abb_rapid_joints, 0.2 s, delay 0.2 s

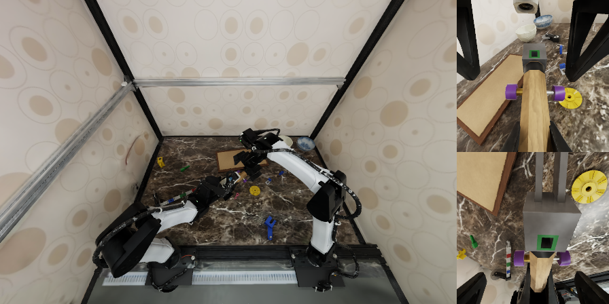R joints 38 115 111 -71 -10 90, 331 -9 181, 9 31 -95, -77 -58 -27, 92. L joints -40 84 28 33 7 18, 297 31 138, 63 -68 -37, -77 -59 -24, 28. Camera -55 64 799, 63 -1 -77, -1 -100 0
T_ROB_R: MoveAbsJ [37.9,114.6,111.0,-70.7,-10.0,89.9], vmax, fine, tool0;
T_ROB_R: g_MoveTo 91.6;
T_ROB_L: MoveAbsJ [-40.0,83.5,28.2,33.2,6.5,17.9], vmax, fine, tool0;
T_ROB_L: g_MoveTo 27.8;

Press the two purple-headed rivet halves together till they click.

T_ROB_R: MoveAbsJ [38.0,114.5,110.3,-72.0,-9.4,90.5], vmax, fine, tool0;
T_ROB_R: g_MoveTo 91.9;
T_ROB_L: g_MoveTo 0.0;
